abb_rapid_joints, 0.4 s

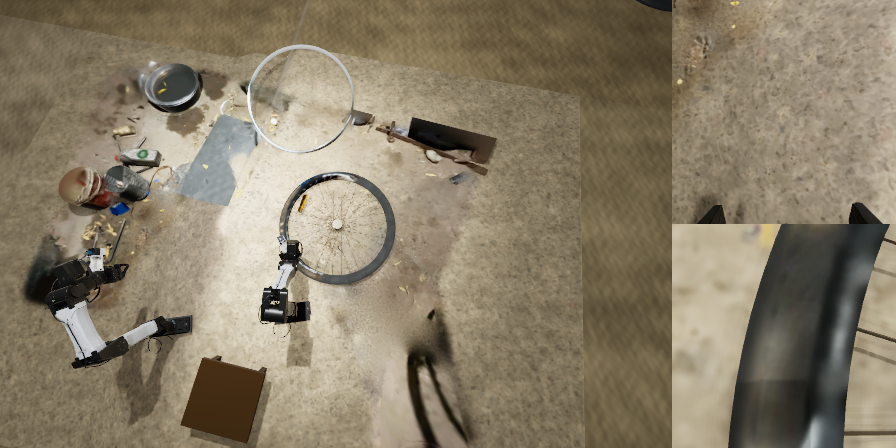R joints -12 89 34 -8 -18 -29, 318 -320 17, 49 23 -84, 38 -93 -3, 29. L joints 13 76 97 -83 6 10, 278 353 314, 48 1 -88, 1 -100 0, 67. Camera 63 -556 1414, 25 -3 -97, -12 -99 0
T_ROB_R: MoveAbsJ [-12.1,89.0,34.3,-8.5,-18.5,-29.4], vmax, fine, tool0;
T_ROB_R: g_MoveTo 29.5;
T_ROB_L: MoveAbsJ [12.5,76.5,97.5,-82.8,5.9,10.3], vmax, fine, tool0;
T_ROB_L: g_MoveTo 66.6;

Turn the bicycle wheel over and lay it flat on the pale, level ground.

T_ROB_R: MoveAbsJ [-12.5,84.5,47.6,-26.6,-23.3,-25.3], vmax, fine, tool0;
T_ROB_R: g_MoveTo 0.0;
T_ROB_L: g_MoveTo 66.4;
